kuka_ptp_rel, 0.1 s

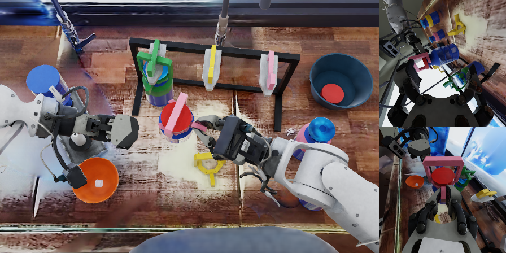R joints -45 -42 43 -116 -41 -17 18, 439 4 235, 44 89 -14, 89 -40 22, 10. L joints 15 -31 -21 -88 134 8 67, 434 145 207, -2 -88 -48, 32 44 -84, 114. Camera 166 20 893, 38 0 -92, 0 -100 0

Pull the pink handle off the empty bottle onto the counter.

R: PTP_REL {A1 -0.23, A2 -0.97, A3 0.25, A4 -0.94, A5 2.38, A6 3.63, A7 2.65}
R: GRIP(0.0)
L: PTP_REL {A1 0.47, A2 0.59, A3 -0.24, A4 -0.14, A5 1.80, A6 4.05, A7 -0.32}
L: GRIP(115.1)
